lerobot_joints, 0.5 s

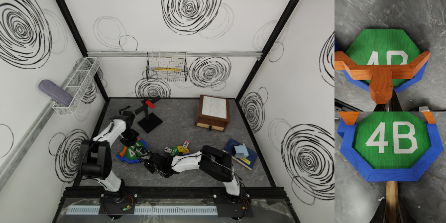R joints 72 118 66 5 13 14, 189 165 16, 42 56 -71, 80 -60 -1, 16. L joints -7 92 65 -63 5 -60, 269 258 80, -2 -9 -100, 80 -59 4, 8. Camera -137 52 894, 64 -1 -77, 0 -100 1
{"right_j1.pos": 71.8, "right_j2.pos": 118.5, "right_j3.pos": 66.1, "right_j4.pos": 5.0, "right_j5.pos": 12.8, "right_j6.pos": 14.3, "right_grip.pos": 17, "left_j1.pos": -7.4, "left_j2.pos": 92.4, "left_j3.pos": 64.6, "left_j4.pos": -63.3, "left_j5.pos": 5.3, "left_j6.pos": -60.1, "left_grip.pos": 9}

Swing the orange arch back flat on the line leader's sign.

{"right_j1.pos": 71.7, "right_j2.pos": 117.8, "right_j3.pos": 66.4, "right_j4.pos": 2.6, "right_j5.pos": 12.7, "right_j6.pos": 14.6, "right_grip.pos": 0, "left_j1.pos": 1.7, "left_j2.pos": 99.3, "left_j3.pos": 73.1, "left_j4.pos": -67.4, "left_j5.pos": 3.5, "left_j6.pos": -50.7, "left_grip.pos": 9}
